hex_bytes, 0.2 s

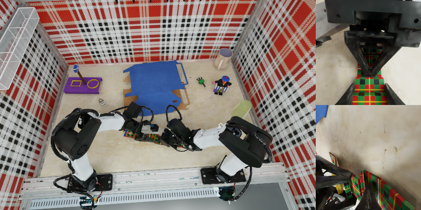R 8 858 304, -66 72 21, 68 69 -23, 0. L -21 843 313, 74 64 -19, -23 -1 -97, 46. Camera 874, 0 86 52, 100 0 0

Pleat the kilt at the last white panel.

8357696D38288067D0FFF80B7F180880280880AAEB
